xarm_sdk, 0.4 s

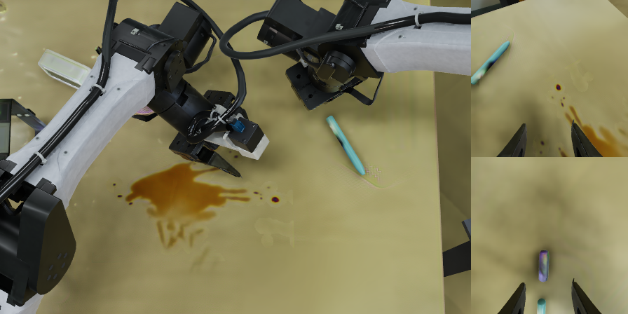R 310 -164 43, 23 0 -97, 20 -98 5, 45. L 237 -17 67, -56 -44 -70, -64 77 3, 44. Camera 5 2 873, 28 -1 -96, -32 -94 -8
right.set_servo_cartesian([310.2, -163.6, 43.0, 176.9, -13.1, 12.5])
right.set_gripper_position(414)
left.set_servo_cartesian([237.3, -17.4, 66.7, 177.9, -45.4, -139.0])
left.set_gripper_position(406)

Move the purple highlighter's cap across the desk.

right.set_servo_cartesian([307.5, -160.2, 51.3, 179.2, -13.6, 10.6])
right.set_gripper_position(422)
left.set_servo_cartesian([237.2, -19.1, 68.6, 178.7, -47.9, -139.6])
left.set_gripper_position(408)
